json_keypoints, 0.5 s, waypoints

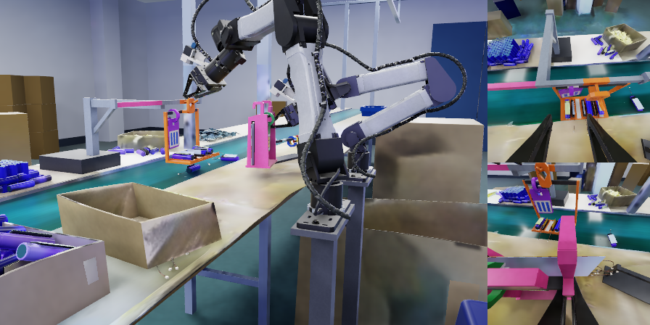R 258 -188 147, 87 14 -46, 16 -99 0, 8. L 450 -29 238, 78 -6 -63, -8 -100 -1, 51. Camera -165 1025 258, 39 -90 -18, -92 -39 0
{"right": {"points": [153.4, -205.0, 202.8, 256.1, -174.4, 147.1, 260.5, -202.0, 147.0]}, "left": {"points": [356.9, -21.8, 313.5, 447.6, -63.8, 238.2, 452.9, 6.7, 238.6]}}

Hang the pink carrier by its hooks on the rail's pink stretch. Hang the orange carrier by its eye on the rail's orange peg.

{"right": {"points": [178.5, -104.4, 212.1, 285.1, -85.0, 159.6, 286.5, -104.9, 158.9]}, "left": {"points": [361.7, 141.6, 324.9, 442.6, 83.4, 249.0, 457.7, 153.4, 245.3]}}
